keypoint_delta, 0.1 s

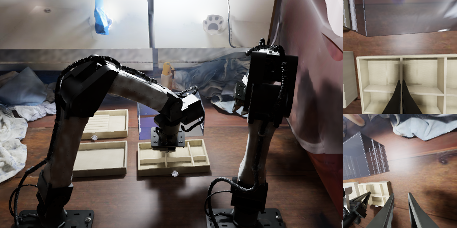R 218 622 892, -28 90 34, 94 33 -9, 28. L -19 724 812, -9 93 35, 100 7 6, 3. Camera 761, 0 58 81, 100 0 0

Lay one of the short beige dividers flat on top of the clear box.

R500500500496499500504502500 L504431492494488527504484536
